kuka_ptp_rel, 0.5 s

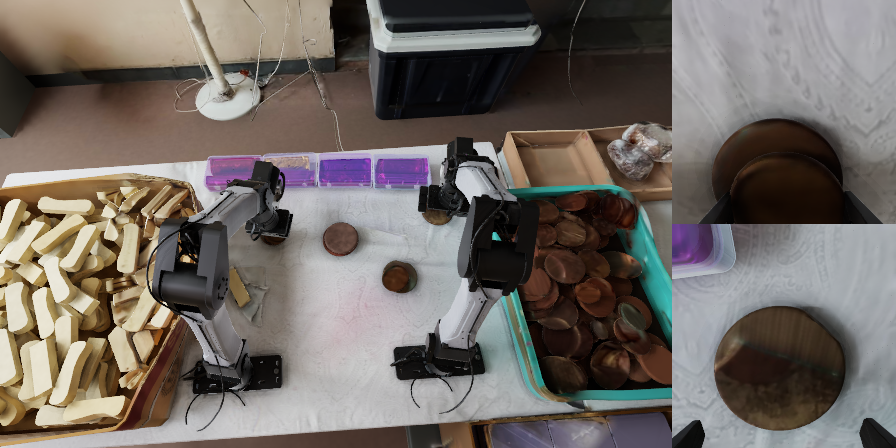R joints -11 108 75 -48 0 1, 373 -303 43, 16 -3 -99, -21 -98 0, 94. L joints -13 107 69 -43 0 -1, 355 151 25, 15 -3 -99, -20 -98 0, 64. Camera -86 -7 872, 47 -1 -88, -6 -100 -2

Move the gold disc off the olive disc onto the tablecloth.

R: GRIP(94.6)
L: PTP_REL {A1 -2.62, A2 -5.78, A3 -0.71, A4 -5.37, A5 0.04, A6 0.59}
L: GRIP(57.8)
